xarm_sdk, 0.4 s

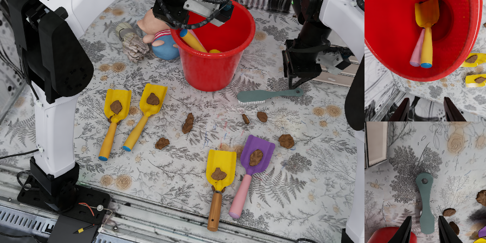R 416 -143 78, -4 5 -100, -96 -26 3, 37. L 393 144 240, 35 10 -93, -94 7 -34, 44. Camera -148 -19 729, 49 14 -86, 26 -97 -1
right.set_servo_cartesian([415.8, -143.4, 78.0, 178.4, 3.3, -74.8])
right.set_gripper_position(335)
left.set_servo_cartesian([392.6, 143.5, 239.7, -159.9, 6.9, -91.6])
left.set_gripper_position(399)

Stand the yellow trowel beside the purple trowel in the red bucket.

right.set_servo_cartesian([416.9, -143.0, 85.2, 179.2, 3.4, -74.7])
right.set_gripper_position(338)
left.set_servo_cartesian([387.6, 147.3, 245.0, -159.5, 6.1, -90.7])
left.set_gripper_position(405)
